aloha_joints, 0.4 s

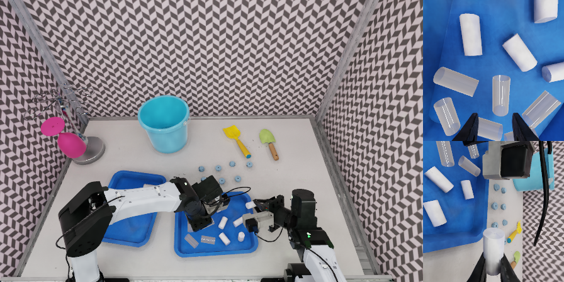R joints 0 41 16 -12 -36 -96, 235 -204 116, 63 59 -50, 57 9 82, 16. L joints -57 108 74 -45 -1 8, 207 -19 45, 9 -16 -98, -91 -42 -2, 39. Camera -124 -63 881, 64 1 -77, 0 -100 -1
[-1.000, 1.889, 1.292, -0.783, -0.016, 0.133, 0.42, 0.006, 0.720, 0.286, -0.217, -0.628, -1.671, 0.17]

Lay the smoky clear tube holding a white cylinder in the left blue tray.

[-1.006, 1.899, 1.311, -0.822, -0.002, 0.133, 0.42, 0.007, 0.708, 0.309, -0.203, -0.665, -1.679, 0.14]
